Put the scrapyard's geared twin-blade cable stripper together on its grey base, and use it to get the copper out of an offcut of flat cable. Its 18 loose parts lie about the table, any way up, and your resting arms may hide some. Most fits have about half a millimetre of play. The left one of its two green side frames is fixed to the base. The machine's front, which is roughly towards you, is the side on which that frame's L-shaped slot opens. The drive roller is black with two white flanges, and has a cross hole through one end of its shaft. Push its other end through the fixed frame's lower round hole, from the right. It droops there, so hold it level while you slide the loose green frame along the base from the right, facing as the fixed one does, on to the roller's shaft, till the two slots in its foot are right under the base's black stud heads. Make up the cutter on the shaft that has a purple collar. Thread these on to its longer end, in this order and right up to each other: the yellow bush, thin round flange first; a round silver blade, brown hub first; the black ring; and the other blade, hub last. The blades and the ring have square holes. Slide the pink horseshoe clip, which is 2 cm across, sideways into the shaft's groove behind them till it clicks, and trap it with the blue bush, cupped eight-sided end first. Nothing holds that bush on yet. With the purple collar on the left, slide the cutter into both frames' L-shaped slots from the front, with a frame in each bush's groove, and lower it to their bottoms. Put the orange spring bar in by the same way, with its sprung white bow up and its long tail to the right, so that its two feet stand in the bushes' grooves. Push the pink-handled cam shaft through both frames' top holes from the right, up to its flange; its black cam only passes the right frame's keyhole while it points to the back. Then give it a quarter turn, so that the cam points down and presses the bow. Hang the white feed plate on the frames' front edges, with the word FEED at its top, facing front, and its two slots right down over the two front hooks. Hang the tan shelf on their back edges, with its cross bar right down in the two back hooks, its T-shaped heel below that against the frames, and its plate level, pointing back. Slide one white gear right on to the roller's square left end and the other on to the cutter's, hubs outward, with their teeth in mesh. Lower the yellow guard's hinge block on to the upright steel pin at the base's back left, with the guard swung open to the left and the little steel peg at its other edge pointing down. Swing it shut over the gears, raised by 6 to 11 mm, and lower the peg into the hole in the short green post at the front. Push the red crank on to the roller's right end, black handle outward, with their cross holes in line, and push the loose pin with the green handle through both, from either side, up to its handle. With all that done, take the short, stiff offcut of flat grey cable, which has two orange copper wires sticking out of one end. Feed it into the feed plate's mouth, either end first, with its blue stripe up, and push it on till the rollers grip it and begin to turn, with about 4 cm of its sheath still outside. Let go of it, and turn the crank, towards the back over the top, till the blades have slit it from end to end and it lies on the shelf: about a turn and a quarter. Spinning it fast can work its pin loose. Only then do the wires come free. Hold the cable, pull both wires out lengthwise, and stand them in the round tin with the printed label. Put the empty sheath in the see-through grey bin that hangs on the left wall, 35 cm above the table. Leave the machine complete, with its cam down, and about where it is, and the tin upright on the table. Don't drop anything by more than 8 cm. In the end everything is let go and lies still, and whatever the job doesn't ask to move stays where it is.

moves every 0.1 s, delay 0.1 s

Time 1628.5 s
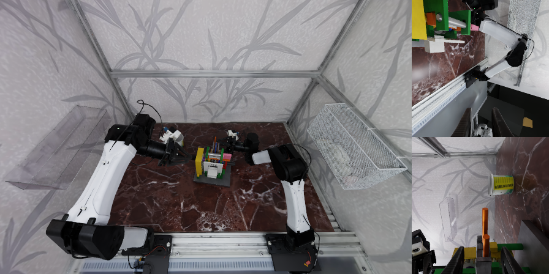C551 R522674375402501521500600497044 L489621317587549501549413500023

hold
R499501499
R498500498
R497500496500499500500
R497501495
R497501494500498500500
R496501493
R495501492500498501500
R495501491
R495500492
R495500493
R496500494
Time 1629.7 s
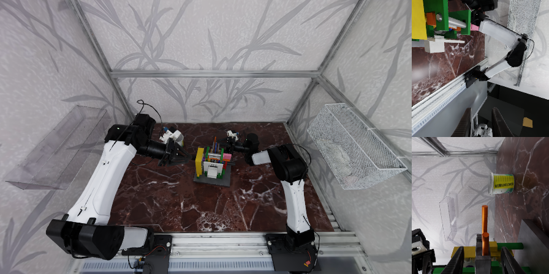C551 R521674374402501521500600497044 L489621317587549501549413500023

R497500495
R497500495
R497500495
R497500495
R497500495
R497500495
R498499497
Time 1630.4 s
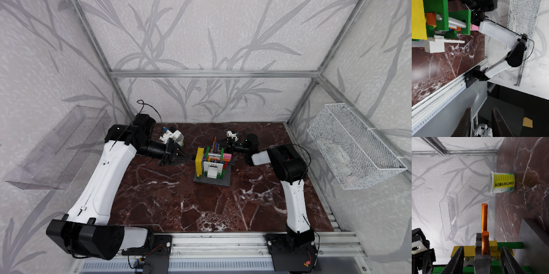C551 R521674373402500520500600497044 L489621317587549501549413500023

R499499498
hold
hold
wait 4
R500500500501499500464
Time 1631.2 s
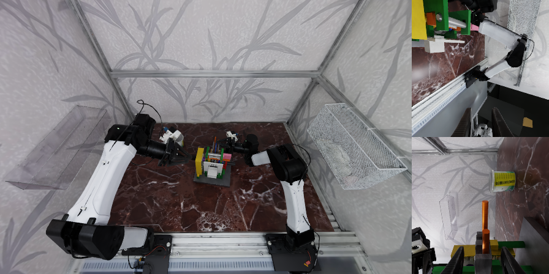C551 R520674372402500520499600497044 L489621317587549501549413500023

R500500500501499500464
R500500500501499500483
R500500501501500500493
R500500501501500500493
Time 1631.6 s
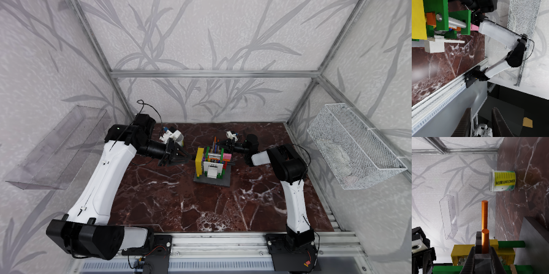C551 R520674372402500519499600497016 L489621317587549501549413500023

R500500501501500500493
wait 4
R501500506
R501499510
R502499515
R503502517
R503507516497500498490
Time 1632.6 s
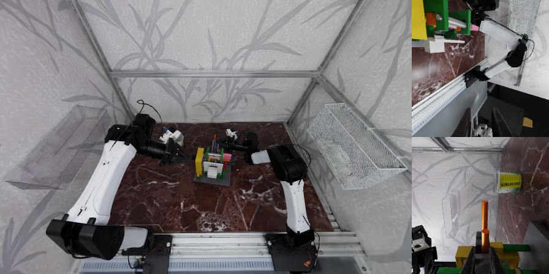C551 R519669375402498518498600502016 L489621317587549501549413500023

R505511517495500498490
R506505515494501498490
R507496513494501498490
R507487510494501498490
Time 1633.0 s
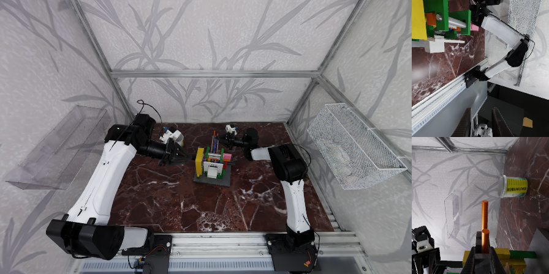C551 R519666378402498518498600502016 L489621317587549501549413500023

R507475508495501498490
R509459505
R511448502500500500490
R511458502
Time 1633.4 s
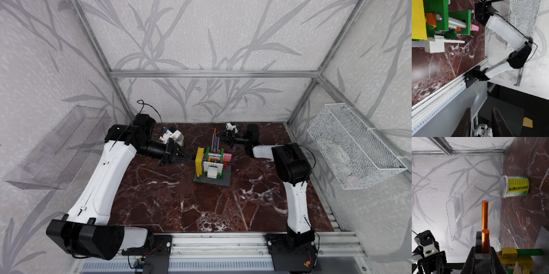C551 R520658378402500517499600498016 L489621317587549501549413500023

R512462500500499500490
R513467498
R512469497497499500490
R512461494498498501490
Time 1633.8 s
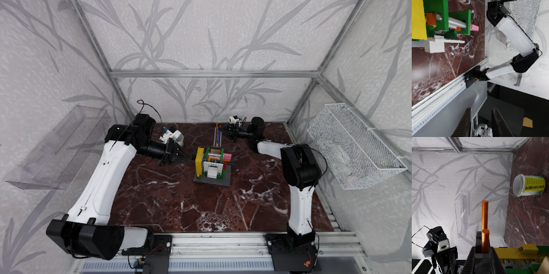C551 R523647377401499516499600500016 L489621317587549501549413500023

R512457490
R511461490498498501490
R510463483499497501490
R508468476498497501490
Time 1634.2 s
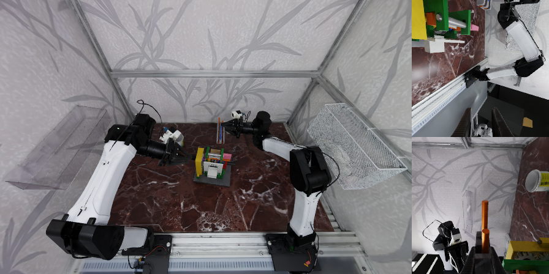C551 R525632372401497512497600503016 L489621317587549501549413500023

R506474475497497501490
R504482468496496501490
R500488464496496501490
R498493463497496501490
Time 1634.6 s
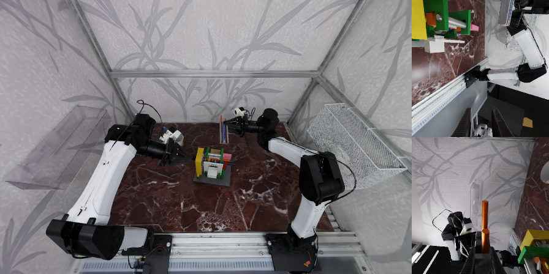C551 R526625364401495510496600503016 L489621317587549501549413500023

R495492460498495502490
R493489458500495503490
R494489459500495503490
R494490459501496503490
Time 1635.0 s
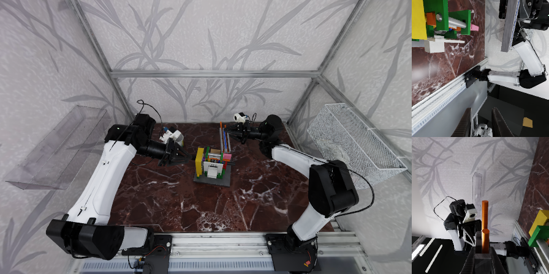C551 R524622348400493502493600503016 L489621317587549501549413500023

R494491459501496503490
R493494461500496502490
R491499462500496503490
R490503463500496503490
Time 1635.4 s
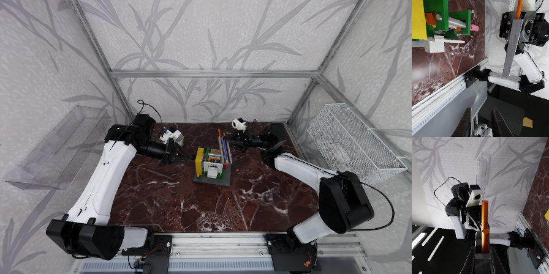C551 R522620335400491496491599506016 L489621317587549501549413500023

R490506468499497503490
R488509470499498503490 L503502500499501500500
R487510470500498504490 L507504501
R488511474500499503490 L509505501
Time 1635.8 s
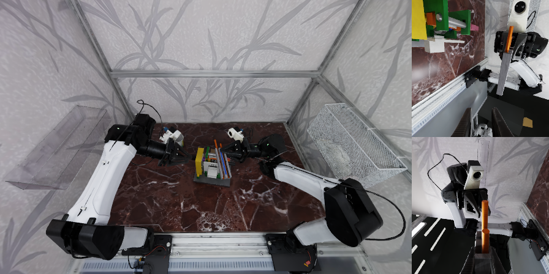C551 R518623322401489488488599506016 L490620317587549500549413500023

R487512475500499503490 L510507502499501500500
R488511477501500504490 L509508503
R488511479501500504490 L508507503499500500500
R492508487501501503490 L506506503
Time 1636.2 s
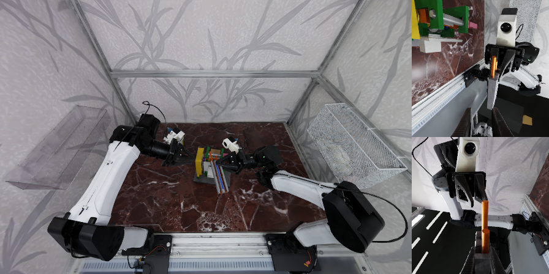C551 R514628312402487482486599505016 L493622317588548498548412500023

R493505492501502503490 L506506502
R494506494501503503490 L506506502499500501500
R493508493500502502490 L506507502
R494508494 L505506502
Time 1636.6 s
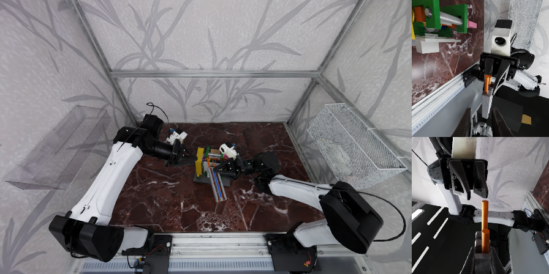C551 R512630306403485480484598507016 L495623317588548497548412500023

R495507497499502501490 L504507503
R496506501499503501490 L503507503
R497505503499503501490 L504507503500500501500
R498505505499504500490 L505508503
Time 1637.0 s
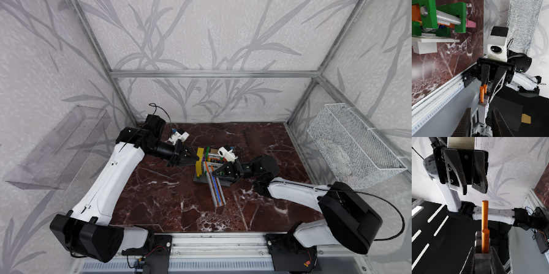C551 R511630305404484479482598508016 L497623317588548497548412500023

R498506506498503500490 L507509502499501501500
R498506506497503499490 L507509503
R498506506497503499490 L504507503
R498507506497503499490 L502508504
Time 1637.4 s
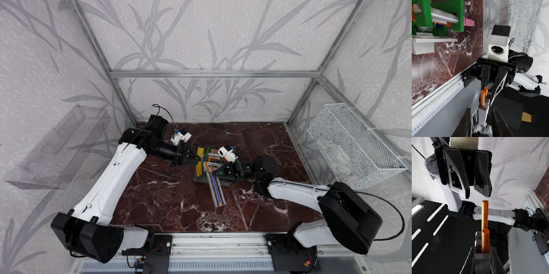C551 R511630304404484479482598509016 L499624316588547495547412499023

R498507506497503499490 L500508504
R498506506497503499490 L500507504
R498507506497503499490 L500507503
R498507506497503499490 L500507503
R498507506497503499490 L500507503
R498507506497503499490 L500507503
R498506506497503499490 L500507503
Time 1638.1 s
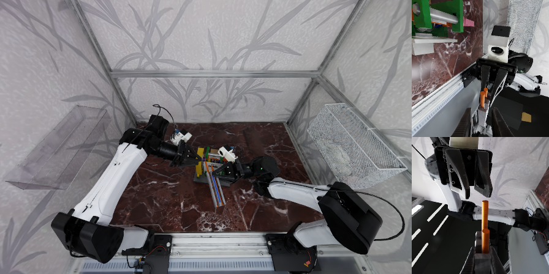C551 R511630305404484479482598509016 L499624317588547495547412499023

R498506506497503499490 L500506503
R498505505498502499490 L500504503
R498506504 L501503502
R498506503 L501503502
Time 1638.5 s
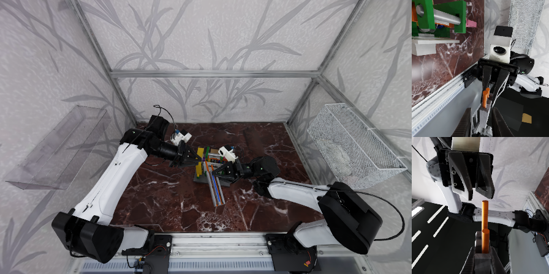C551 R511630305403484481482598509016 L499625317588548496548412500023

R498506503 L501503501
R498506503 L500503501
R498506503 L500503501
R498506503497501499490 L500502501
R498506503 L500502501
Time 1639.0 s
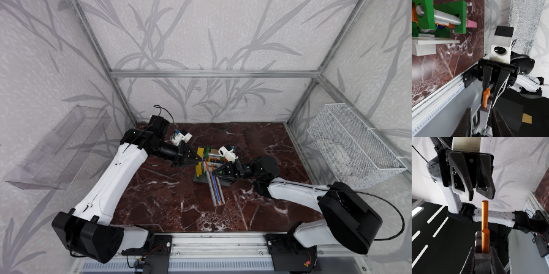C551 R511630305403484481482598509016 L499625317588548496548412500023

R499505502 L500502501
R499502501 L500502501
L500502501
L500502501
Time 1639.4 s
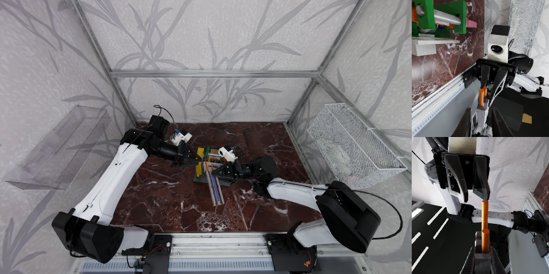C551 R511631306403484482482598508016 L499625317588548496548412500023

L500502501
L500502501
hold
hold
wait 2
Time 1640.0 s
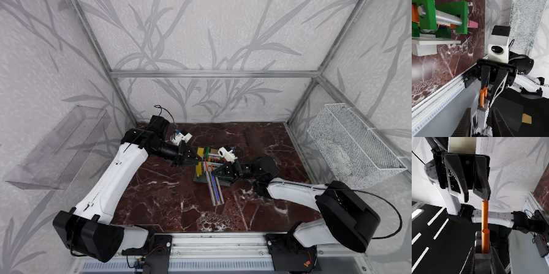C551 R510631306403484482483598507016 L499626317587548496548412500023

hold
hold
L504502500
L508504500
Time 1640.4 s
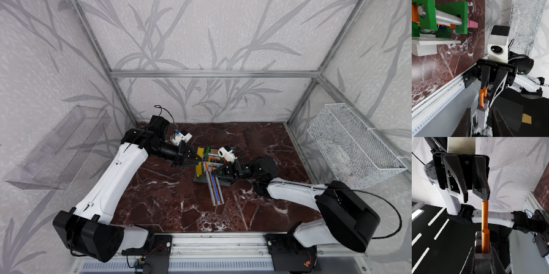C551 R510631306403484482483598506016 L499626317587548495548413500023

L511506500500500501500
L512504501
L508501503
L507500503
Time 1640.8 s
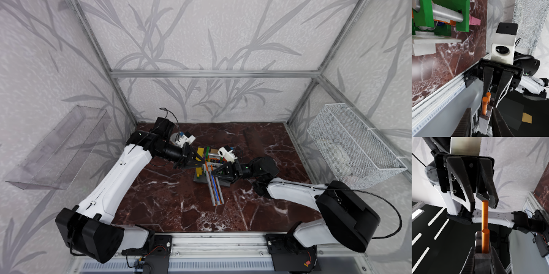C551 R510631306403484482482598507016 L503629317587549494550413501023

L506500503
L506499501
L506498501
L506497501
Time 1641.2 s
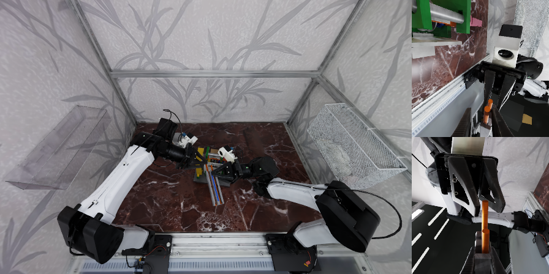C551 R510631306403484482482598507016 L504630317587550494550413502023

L506498500
L506498500
L504496500
L502494500
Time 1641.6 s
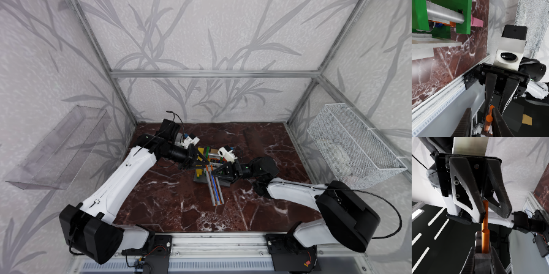C551 R510631306403484482482598507016 L506632317586550493550414502023

L500493500
L500493499
L500493499
L500493499
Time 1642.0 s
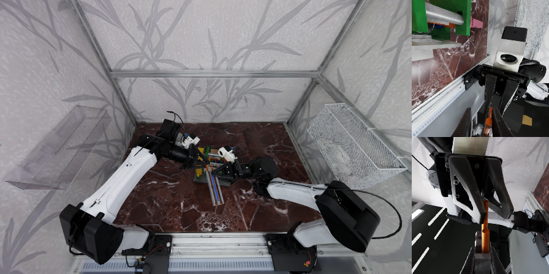C551 R510631306403484482482598507016 L506632318586550494550413502023

L500493499
L500493499
L500493498
L500493498
L499494498
L499496499
L500496499
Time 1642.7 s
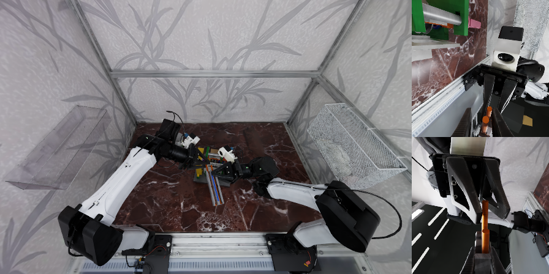C551 R510631306403484482482598507016 L506631317587549495550413501023

L500496499
L500496499
L499496499
L499497499
L500497499
L500497499
L500497500
L499497500
L499497499
L499498499
L499498499
L499498499
L499497499
L499498499
L500498499
L500498500
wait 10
L500498500500500501492
L500497500500500501492
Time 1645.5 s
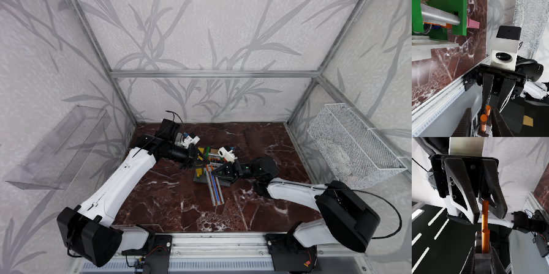C551 R510631306403484482482598507016 L506630317587549495550413501020

L500497500500500500481
L500498499500500500484
L500499499499500500495
hold
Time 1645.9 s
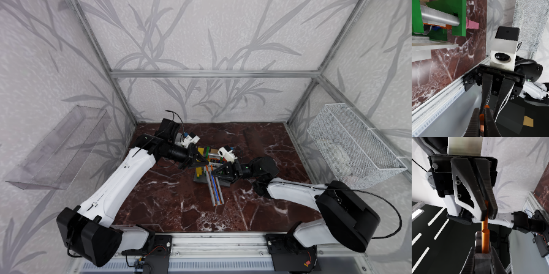C551 R510631306403484482482598507016 L506630317587550495550413501005

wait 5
L499499503
L499498506
L499498508
L499499510
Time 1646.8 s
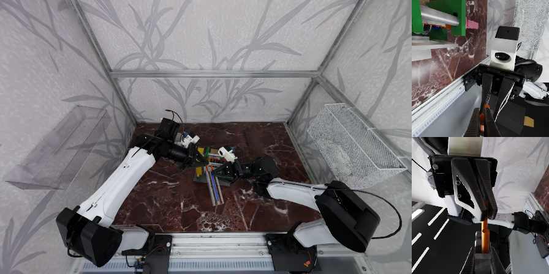C551 R510631306403483483482598507016 L506629318586551495551414500005

L498500512
R500502500 L498499513
L499500510
L499500509
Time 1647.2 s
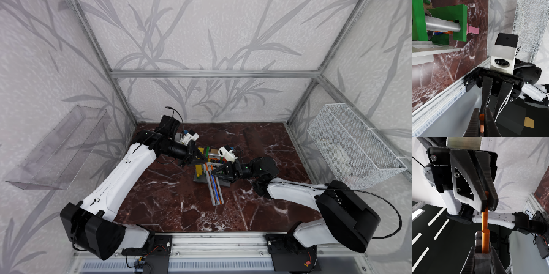C551 R510631306403483483482598507016 L506629321586551496551414501005

L499500510
L499500509
L500500507
L501500504
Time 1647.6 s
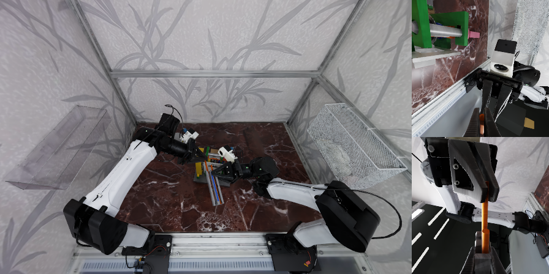C551 R510631306403483482482598507016 L505629322586551496552414501005

L501500503
L501500503
L501500503
L501500503
L501500503
L501499503
L501498502
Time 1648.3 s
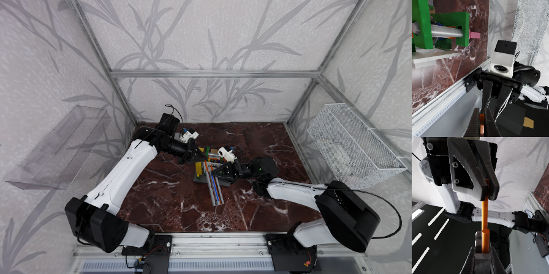C551 R510631306403484482483598506016 L505629323586551495551414501005

L501498501
L501498500
L501498500
L501498500
L501498500
L501498500
L501498500
L501498500
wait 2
L500498506
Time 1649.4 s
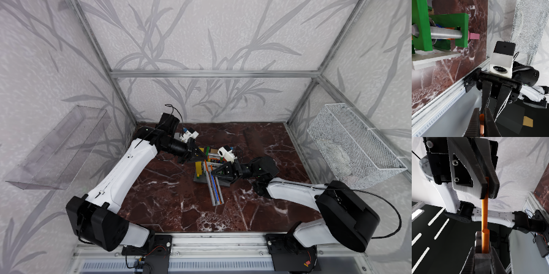C551 R510631306403484482482598506016 L505629323586550495550414501005

L498497512
L497497517
L495497518
R500501498 L495497517
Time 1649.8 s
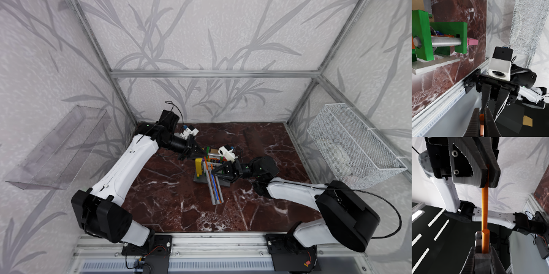C551 R510631307403483483482598507016 L504628329587549495549413500005

R500501498 L494498516
R500501498 L494499515
R500502498 L494499515
R500502498 L494499515
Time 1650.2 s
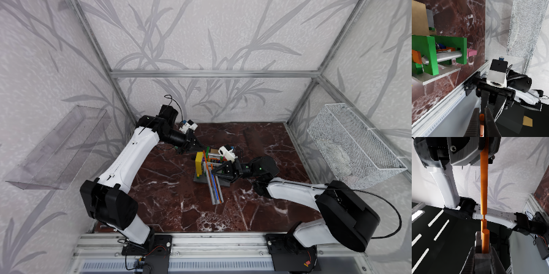C551 R510631307403483483482598507016 L503627334587549495549413499005

R500502498 L494499514
R500502498 L493500515
R500502498 L493500514
R500502498 L493501514497499502496
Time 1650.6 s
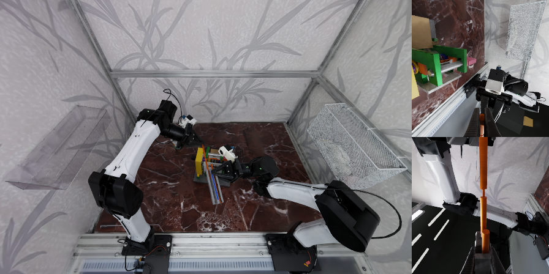C551 R510630307403483483482598507016 L502625341587549496549413497005

R500502498 L493501513497499502496
R500502498 L493502513496499502496
R500502498 L493503513495499502496
R500502499 L491503515495499502496
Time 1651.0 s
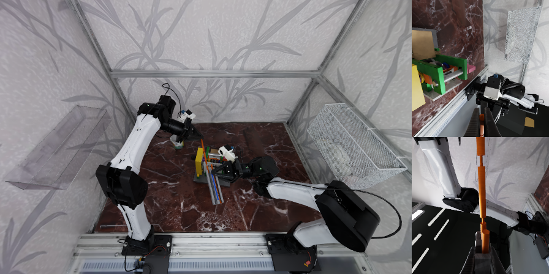C551 R510631307403483483482598507016 L501624347587548497548413496005

R500502499 L491503517496499502496
L490505517502500503496
R500498502 L489507515507500503496
R500497503 L489507513512500503496
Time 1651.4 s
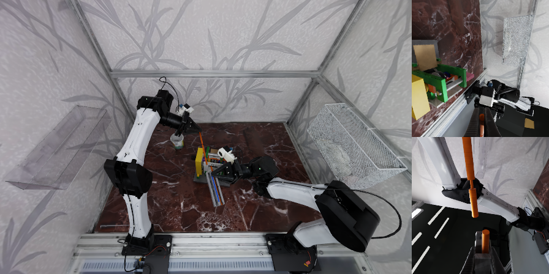C551 R510632305403485480484598506016 L499622353588547499547412493005

R500497503 L488505515516500502496
R500497503 L488503517520500503496
R500497503 L488498516522500503496
R500497503 L488492514524500503496
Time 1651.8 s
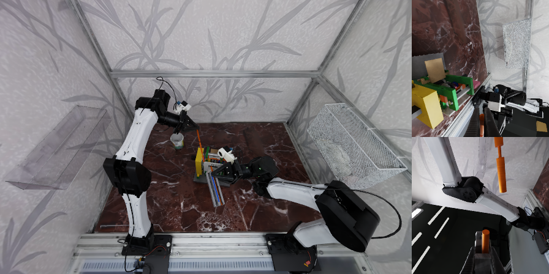C551 R510632305403485480484598505016 L496623359589546506546413480005

R500497503 L487489512525499504496
R500497503 L486490513526499504496
R500497502 L485491514526499505496
R500497501 L484494517526498506496
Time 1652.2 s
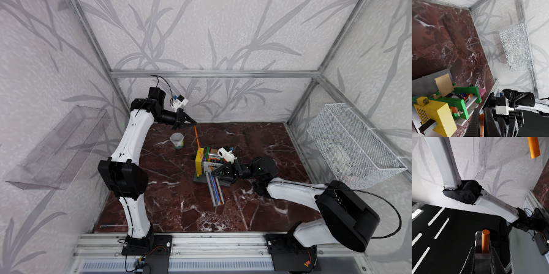C551 R510632306403485482483598506016 L492620363589542516545420461005

R501498500 L483497519525498506496
L482500520525497507496
R501498500 L480501522526496508496
R501497500 L478504524526496509496
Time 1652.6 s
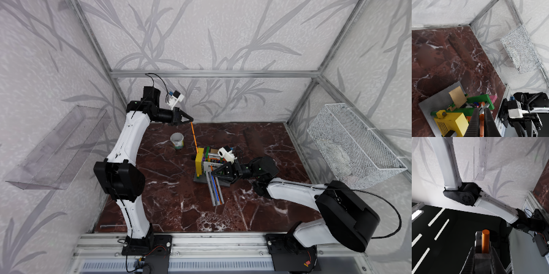C551 R510632306403484482483598505016 L488620369589539524546430445005

R500497500 L477505527527495510496
R500497500 L475509529527495511496
R500497500 L473513529526494511496
R501498500 L472513528526494512496
